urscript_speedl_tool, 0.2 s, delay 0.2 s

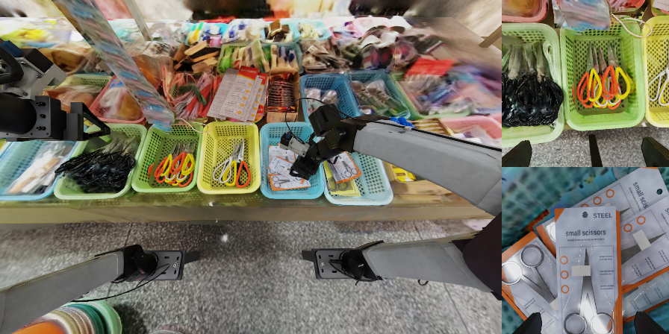R 164 481 254, -29 95 14, 54 5 84, 75. L -365 247 220, 2 88 47, 100 -2 -1, 92. Camera 575, -1 89 46, 100 1 0

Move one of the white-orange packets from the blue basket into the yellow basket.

speedl(in_tool([-0.002, 0.000, 0.000, -0.02, 0.01, 0.02]), a=5) # right
rq_move(47) # right
speedl(in_tool([0.000, 0.000, 0.000, 0.00, 0.00, 0.00]), a=5) # left
rq_move(0) # left
